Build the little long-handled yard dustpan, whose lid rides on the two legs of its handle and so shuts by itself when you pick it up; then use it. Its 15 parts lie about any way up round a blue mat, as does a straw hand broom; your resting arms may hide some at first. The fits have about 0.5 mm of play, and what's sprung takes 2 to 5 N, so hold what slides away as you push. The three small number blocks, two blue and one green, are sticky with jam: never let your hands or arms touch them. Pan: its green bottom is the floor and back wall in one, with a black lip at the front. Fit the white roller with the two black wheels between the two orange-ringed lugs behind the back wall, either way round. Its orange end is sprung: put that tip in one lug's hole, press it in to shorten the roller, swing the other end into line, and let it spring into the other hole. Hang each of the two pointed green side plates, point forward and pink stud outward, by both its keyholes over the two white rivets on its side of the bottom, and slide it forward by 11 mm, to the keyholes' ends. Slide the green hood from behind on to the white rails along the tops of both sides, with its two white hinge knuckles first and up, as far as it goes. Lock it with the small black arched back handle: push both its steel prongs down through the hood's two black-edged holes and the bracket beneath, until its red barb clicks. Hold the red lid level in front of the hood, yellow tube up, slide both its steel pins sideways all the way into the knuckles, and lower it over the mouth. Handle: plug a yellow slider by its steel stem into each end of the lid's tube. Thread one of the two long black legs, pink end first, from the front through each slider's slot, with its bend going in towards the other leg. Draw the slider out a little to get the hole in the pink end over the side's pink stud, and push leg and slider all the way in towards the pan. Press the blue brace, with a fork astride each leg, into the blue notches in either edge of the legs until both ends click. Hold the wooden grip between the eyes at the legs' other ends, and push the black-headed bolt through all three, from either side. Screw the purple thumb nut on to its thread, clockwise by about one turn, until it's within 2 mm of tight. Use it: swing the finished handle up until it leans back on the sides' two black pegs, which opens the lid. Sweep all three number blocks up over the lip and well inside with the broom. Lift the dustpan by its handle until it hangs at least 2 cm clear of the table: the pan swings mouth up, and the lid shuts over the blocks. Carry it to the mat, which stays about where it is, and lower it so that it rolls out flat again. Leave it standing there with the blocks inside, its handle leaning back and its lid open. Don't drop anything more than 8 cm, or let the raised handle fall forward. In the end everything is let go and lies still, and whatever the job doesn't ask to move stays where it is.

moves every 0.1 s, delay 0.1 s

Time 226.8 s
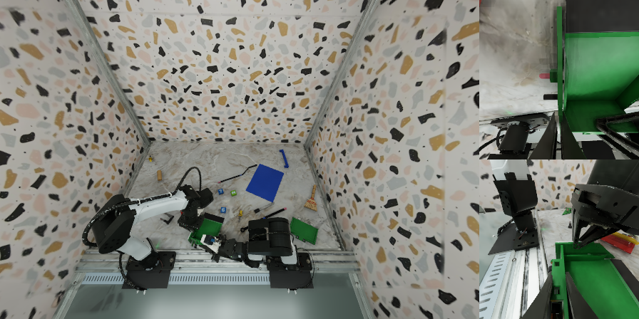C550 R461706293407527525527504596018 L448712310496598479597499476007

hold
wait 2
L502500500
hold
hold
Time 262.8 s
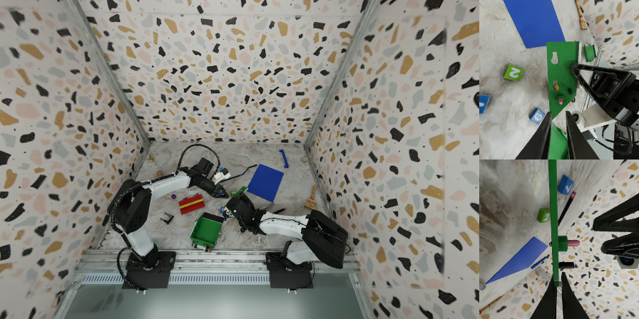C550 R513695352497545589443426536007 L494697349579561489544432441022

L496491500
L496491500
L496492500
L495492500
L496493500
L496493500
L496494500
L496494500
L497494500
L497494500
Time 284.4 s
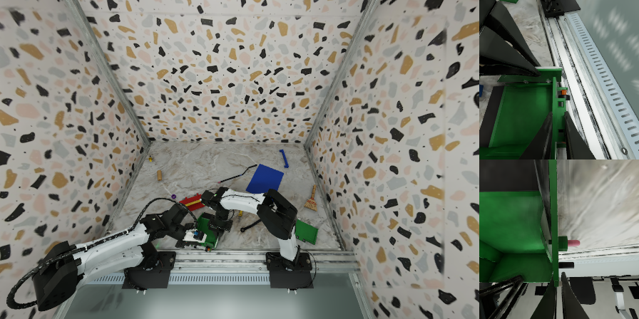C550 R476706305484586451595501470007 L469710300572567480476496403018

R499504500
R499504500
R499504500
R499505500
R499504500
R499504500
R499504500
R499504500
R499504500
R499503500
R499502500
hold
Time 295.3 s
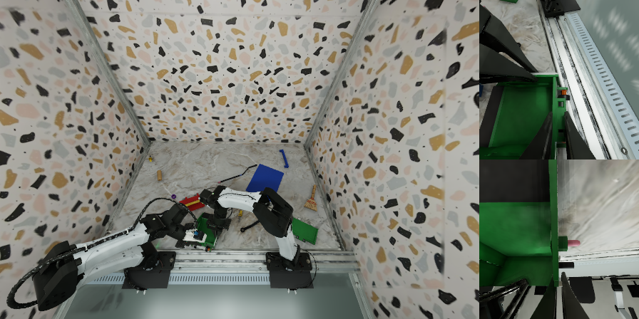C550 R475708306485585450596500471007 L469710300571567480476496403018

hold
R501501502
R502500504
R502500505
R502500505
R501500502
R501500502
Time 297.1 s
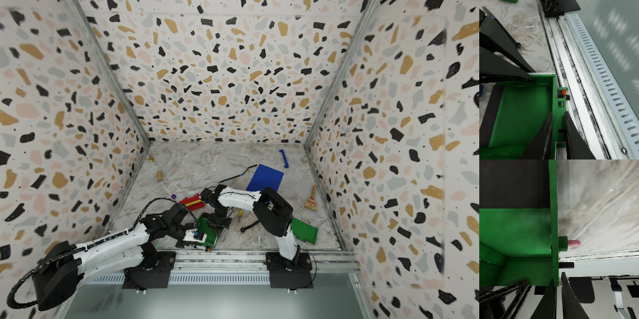C550 R475708308485586451596500471010 L469710300571567480476496403018

R500500499500500500521
R499500493
R499500491
R499500490497500500500
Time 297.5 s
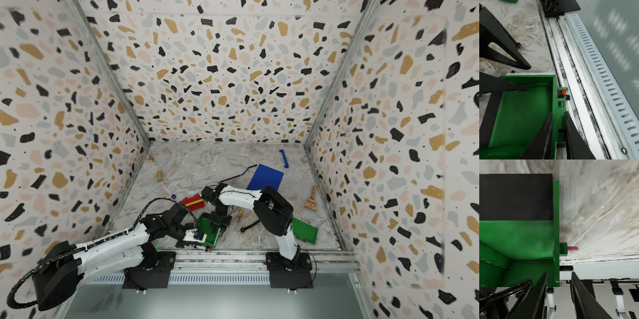C550 R476708310485587453596501471035 L469710300571567480476496403018

R499499490497500500500
R499499490497500500500
R500499490497500499500
R499499490497500499500
R499499490497500499500
R500499489497500499500
R500500489496500499500
R500500489496500499500
R500500489496500499500
R500497486495499499500
R501493483494499499500
R502487488494500499500
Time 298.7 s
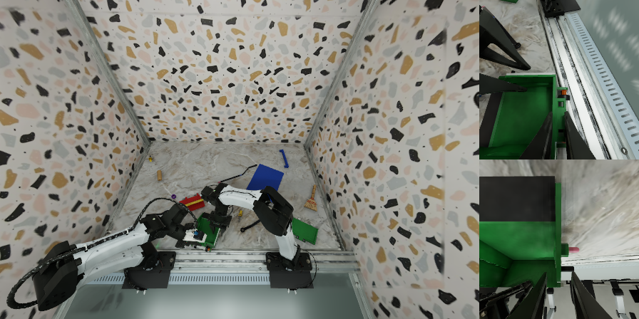C550 R475708311484587453596501471035 L469710300571567480476496403018

R503481493494500499500
R503476497494500500500
R504475498494500500500
R507475499494500499500
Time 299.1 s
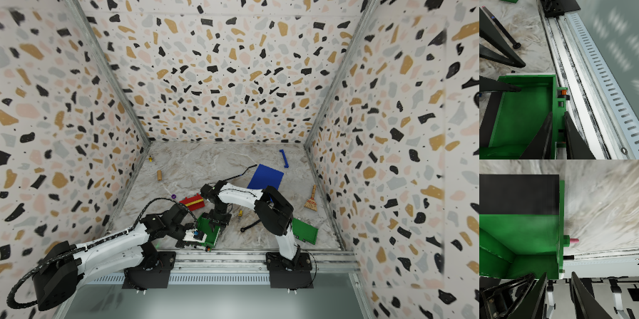C550 R475704312484587453596502471035 L469710300571567480476496403018

R507475498494500499500
R513481503495503499487
R520487509497506498487
R528490516498510498493
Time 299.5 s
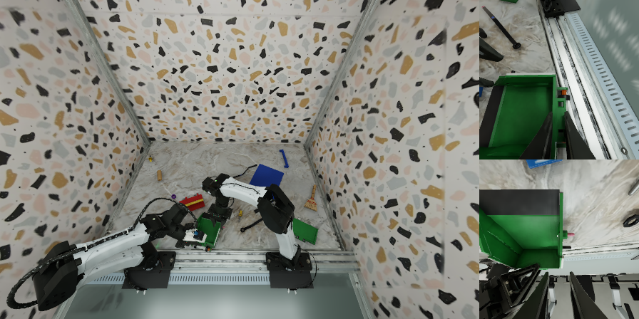C550 R476699315483587453596502470029 L469710300571567480476496403018

R532490519500512499500
R535489519501512499500
R535488519503512500500
R536489518503512500500
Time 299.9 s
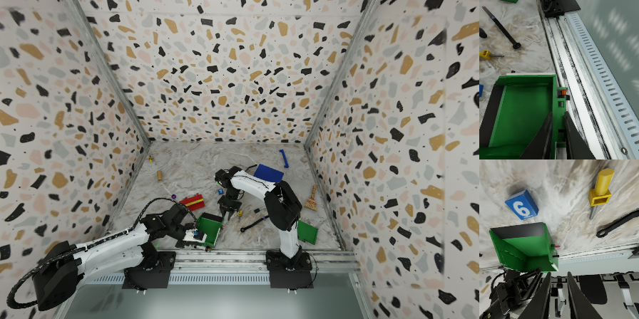C550 R485698326479587455591501458023 L469710300571567480476496403018

R536491516503512499500
R537492515504512499500
R537493514504512499500
R538494513504512499500
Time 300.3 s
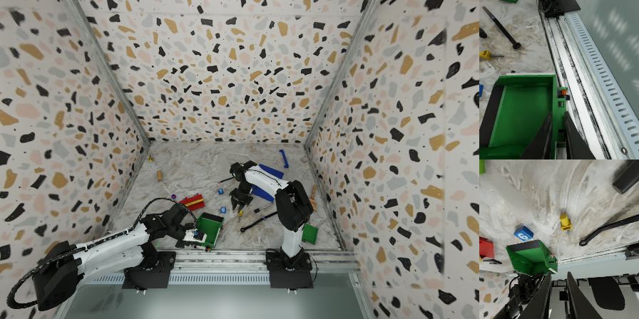C550 R499696336473589464582501443023 L469710300571567480476496403018

R538494512504513499500
R539495510505513499500
R539496508505513499500
R540496506505513499500
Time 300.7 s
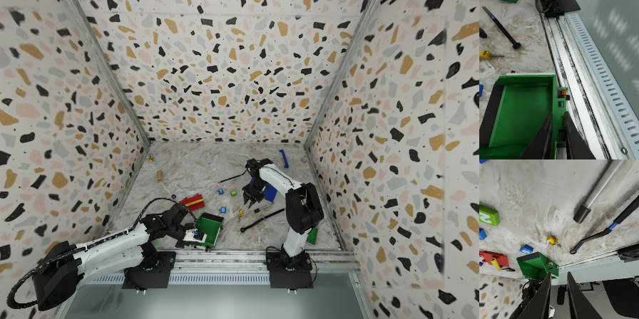C550 R514695343470591472571502430023 L469710300571567480476496403018

R540497504505513498500
R540498502505513498500
R540498499504514497500
R540499498504514497500
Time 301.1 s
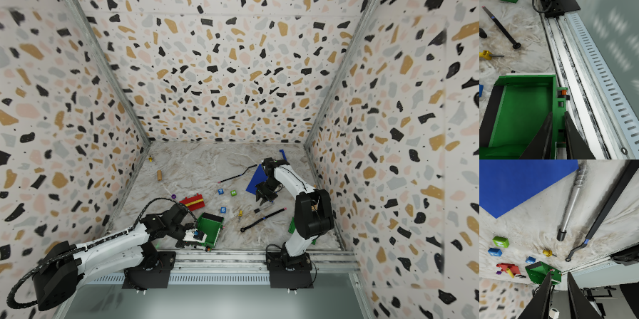C550 R527694347468593480560504420023 L469710300571567480476496403018

R538499496504513497500
R538500493504514496500
R539501491504514496500
R535501490504513496500
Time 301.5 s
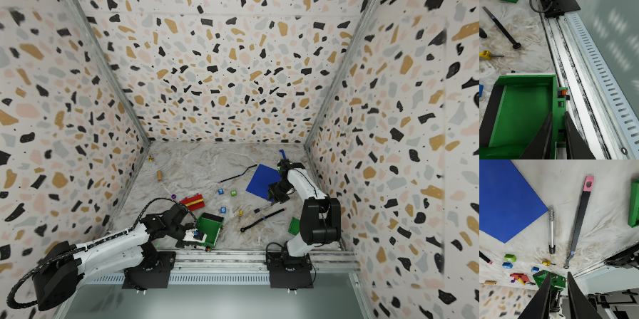C550 R544694348470595490543505410023 L469710300571567480476496403018

R535502487504514496500
R535503485504514496500
R532503485503513496500
R532504483503514495500
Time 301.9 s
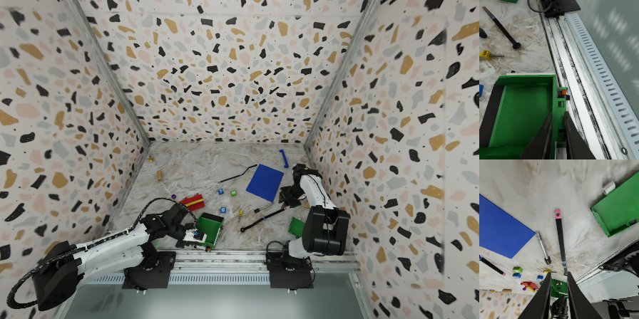C550 R559695345473596499527506404023 L469710300571567480476496403018

R532505481503515495500
R527505481502513495500
R527505479502514495500
R527506477502515494500
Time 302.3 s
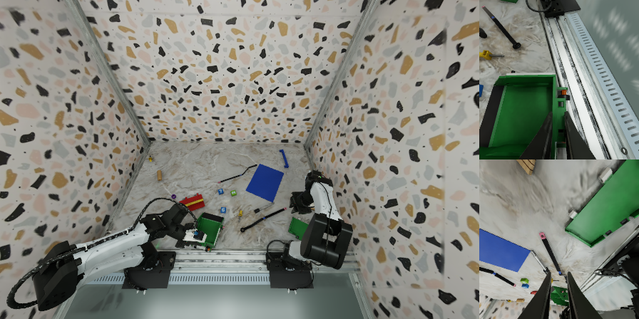C550 R571695340478597505510507401023 L469710300571567480476496403018

R522507479502513495500
R523507476501514494500
R523508474501515494500
R518508477501512495500
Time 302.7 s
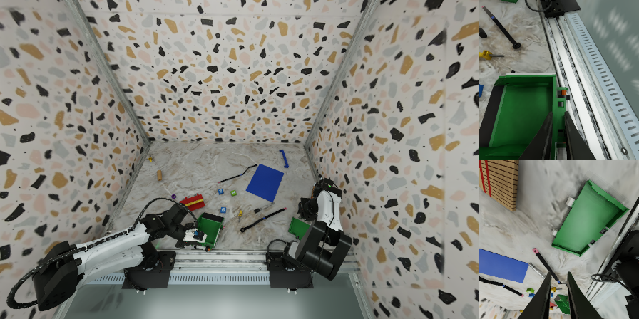C550 R581697333485598509493508401023 L469710300571567480476496403018

R518508473500514494500
R518509471500515493500
R513509475500512495500
R511509475499512495500
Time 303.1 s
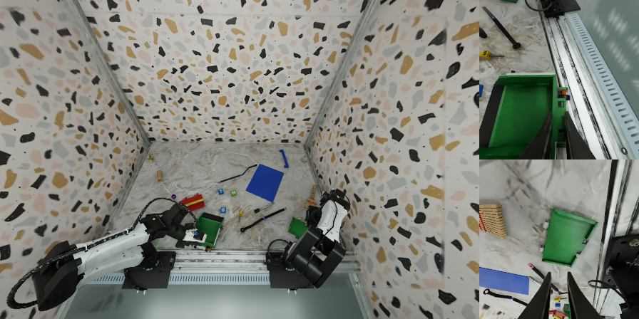C550 R589699323492599511475508404023 L469710300571567480476496403018

R508509477499511495500
R507510477499511495500
R505508481499509496500
R504507486499507496500
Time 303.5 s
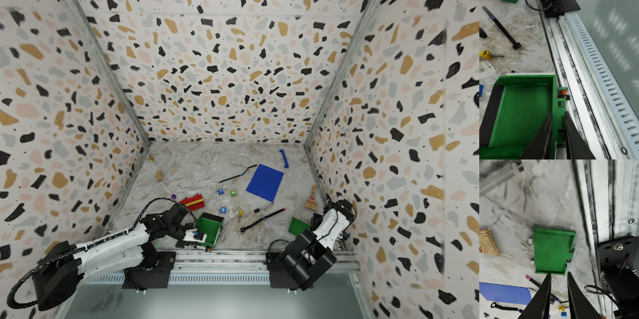C550 R593701315497599510462508408023 L469710300571567480476496403018

R502507488499506497500
R501507489500505497500
R501506490500505498500
R500506492500504498500
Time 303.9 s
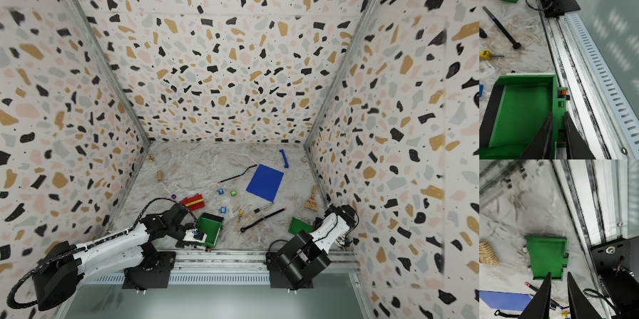C550 R595702312500600509456508410023 L469710300571567480476496403018

R500506492500503498500
R499506492500503498500
R500506492499503498500
R499505495
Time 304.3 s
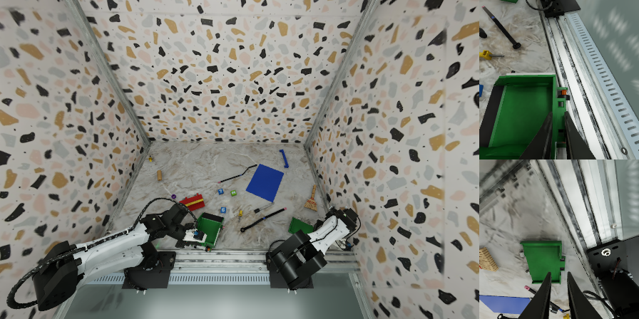C550 R596702308502600508452508413023 L469710300571567480476496403018

R498505498
R498504499
R498504499
R498504500
